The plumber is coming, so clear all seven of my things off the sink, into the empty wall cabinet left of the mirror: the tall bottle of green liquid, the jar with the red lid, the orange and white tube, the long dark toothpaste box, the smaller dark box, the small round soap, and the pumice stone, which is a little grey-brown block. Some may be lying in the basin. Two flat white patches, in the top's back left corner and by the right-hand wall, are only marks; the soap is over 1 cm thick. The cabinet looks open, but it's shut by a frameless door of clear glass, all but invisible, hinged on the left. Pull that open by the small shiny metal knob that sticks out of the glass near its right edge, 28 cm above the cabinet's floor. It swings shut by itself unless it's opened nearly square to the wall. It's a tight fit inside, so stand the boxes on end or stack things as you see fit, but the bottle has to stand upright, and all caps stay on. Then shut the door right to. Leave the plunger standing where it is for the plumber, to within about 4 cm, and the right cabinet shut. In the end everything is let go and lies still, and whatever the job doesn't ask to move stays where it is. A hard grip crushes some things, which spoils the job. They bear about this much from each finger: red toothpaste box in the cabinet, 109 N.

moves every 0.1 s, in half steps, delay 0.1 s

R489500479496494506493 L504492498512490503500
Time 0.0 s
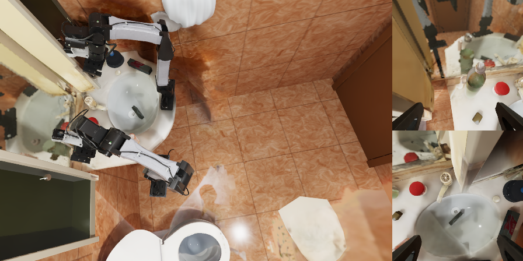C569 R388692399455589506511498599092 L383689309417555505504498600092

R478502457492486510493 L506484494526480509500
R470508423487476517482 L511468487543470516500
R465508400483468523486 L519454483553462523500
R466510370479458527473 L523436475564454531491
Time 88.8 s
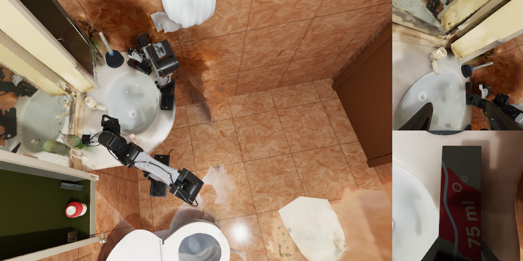C569 R419763452455587522547502588036 L397711343443528577525416548068

R504500502500502498493
R502500502500502498493
R508490492496500496493
R511480483492500494490
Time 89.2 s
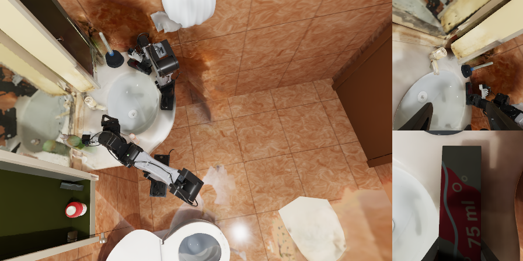C569 R419763452455587522547502588036 L397711343443528577525416548068

R510470465488494495490
R506460454486490495490
R494452428486478501490
R484444409484472507490
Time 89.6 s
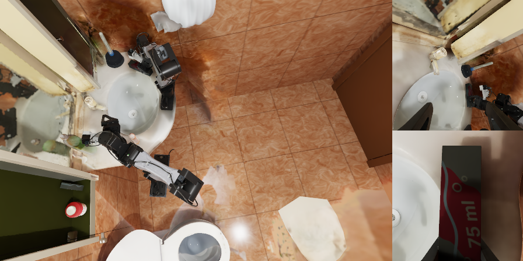C569 R421761447459589518546504589035 L397711343443528577525416548068

R466436384483460515490
R451432364479452521490
R436428347475444529490
R432426339474440535490
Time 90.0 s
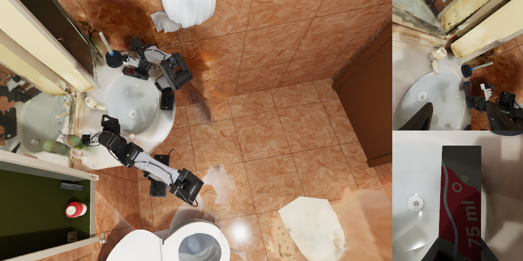C569 R417754431453588506526507596035 L397711343443528577525416548068

R432420335472438541490
R430412333470436546490
R430402333470436552490
R426390333471438557490
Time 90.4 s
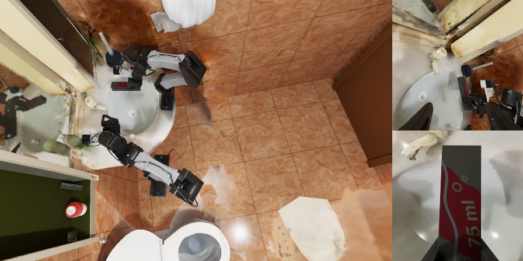C569 R408747406444580479489517598035 L397711343443528577525416548068

R432382335471440561490
R442380335471440561490
R461390352471448555490
R473402365472454549490
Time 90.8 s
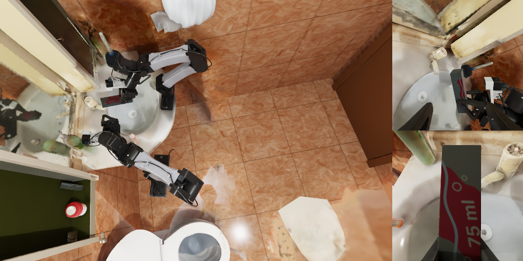C569 R402735377441562449449520583035 L397711343443528577525416548068

R485422397476464537490
R494444418481470527490
R492458450487482521490
R490464468489488517490
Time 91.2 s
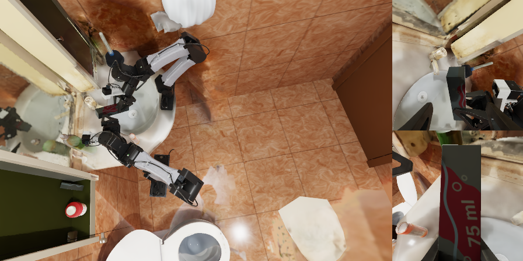C569 R402730364446554436434520573035 L397711343443528577525416548068

R487466483491494516490
R487466487491494514490
R489468489493494514490
R489470489493494514490
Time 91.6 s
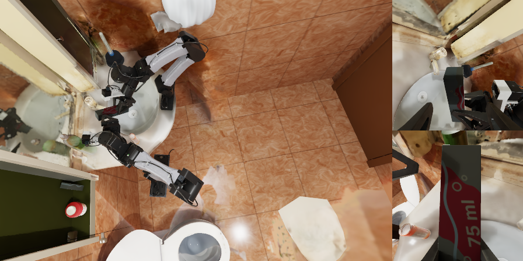C569 R402730363445553435434520572035 L397711343443528577525416548068

R491472488493494512490
R496476490494494510490
R498484492496496506490
R500490496
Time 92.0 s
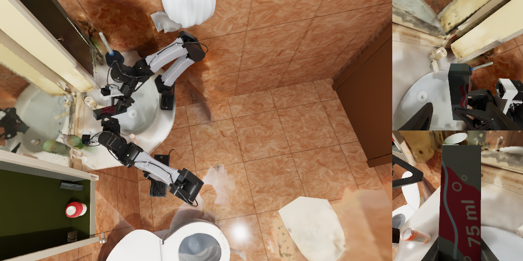C569 R400727362444549433432519571035 L397711343443528577525416548068

R500494498
R502496498
hold
hold
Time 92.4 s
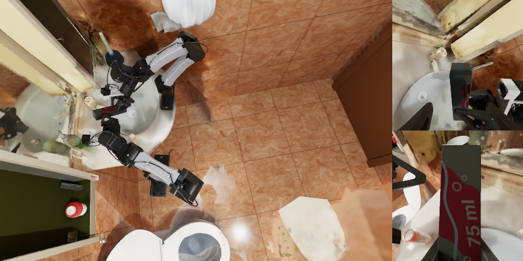C569 R400727361444548432432519570035 L397711343443528577525416548068

hold
L487492515504500506500
L473482527509500512500
L466492544506500508500
L464506552504502504500
L466506548504500502500
